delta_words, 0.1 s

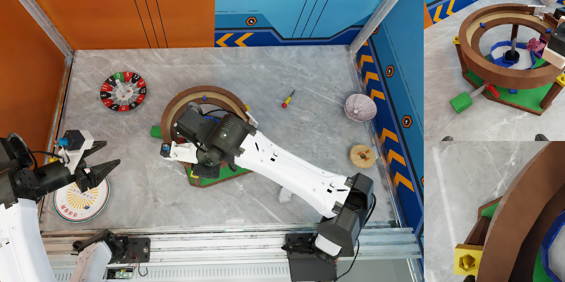R -31 664 183, -27 96 1, 10 2 99, 18. L -243 565 185, 70 44 56, 64 -2 -77, 56. Camera 837, 0 93 36, 100 0 0

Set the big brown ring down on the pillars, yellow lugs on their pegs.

R left 1 down 5 tipaway 0 close 18 L right 0 tipaway 0 close 1
